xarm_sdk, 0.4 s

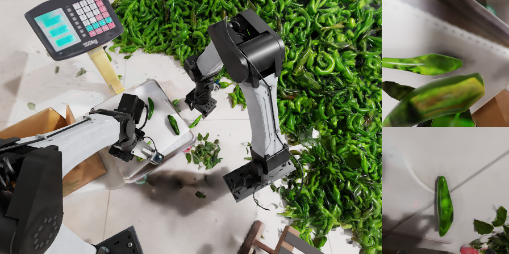R 314 -211 81, -8 16 -98, -92 -40 1, 60. L 263 75 165, 13 12 -98, -61 79 2, 33. Camera -1 -19 830, 34 -17 -93, -46 -89 -1
right.set_servo_cartesian([314.0, -211.4, 80.5, 179.1, 10.1, -66.6])
right.set_gripper_position(541)
left.set_servo_cartesian([263.0, 75.4, 165.4, 178.7, 10.1, -142.7])
left.set_gripper_position(298)

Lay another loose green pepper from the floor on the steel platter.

right.set_servo_cartesian([313.6, -210.2, 80.4, 179.3, 10.5, -66.6])
right.set_gripper_position(546)
left.set_servo_cartesian([329.9, 95.4, 158.3, 178.7, 10.1, -133.8])
left.set_gripper_position(271)
